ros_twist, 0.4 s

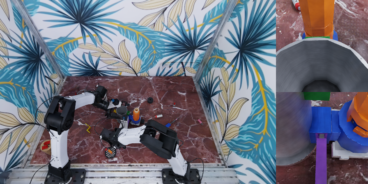R 265 -2 31, 72 -17 -67, -20 -98 3, 0. L 354 38 73, -18 -85 -49, -98 20 0, 72. Camera -109 -65 883, 62 -1 -78, 0 -100 1

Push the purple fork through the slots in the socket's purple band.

right_twist: {linear: {x: 0.006, y: 0.001, z: 0.000}, angular: {x: 0.00, y: 0.00, z: 0.00}}
right_gripper: {position: 0.000}
left_twist: {linear: {x: 0.000, y: 0.000, z: 0.000}, angular: {x: 0.00, y: 0.00, z: 0.00}}
left_gripper: {position: 0.058}
